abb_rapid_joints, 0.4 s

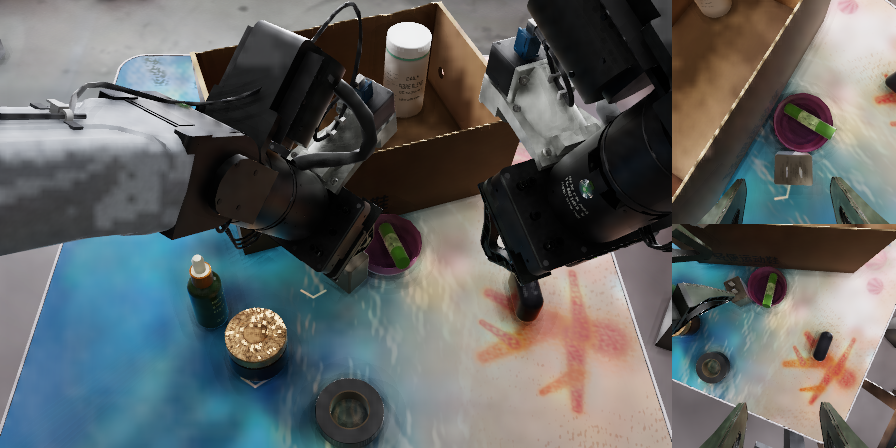R joints 30 62 60 -64 2 6, 213 -115 181, 38 17 -91, 39 -92 -1, 53. L joints -34 82 47 -18 4 7, 297 21 90, 46 -38 -80, -66 -75 -2, 60. Camera -81 21 554, 63 0 -78, 1 -100 0
T_ROB_R: MoveAbsJ [29.6,61.6,59.6,-63.5,2.1,6.3], vmax, fine, tool0;
T_ROB_R: g_MoveTo 53.2;
T_ROB_L: MoveAbsJ [-33.6,82.4,46.8,-18.0,3.9,6.9], vmax, fine, tool0;
T_ROB_L: g_MoveTo 60.4;

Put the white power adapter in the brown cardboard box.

T_ROB_R: MoveAbsJ [29.7,61.6,59.5,-63.5,3.4,6.5], vmax, fine, tool0;
T_ROB_R: g_MoveTo 52.8;
T_ROB_L: MoveAbsJ [-33.5,82.6,46.3,-17.6,5.1,7.3], vmax, fine, tool0;
T_ROB_L: g_MoveTo 61.5;
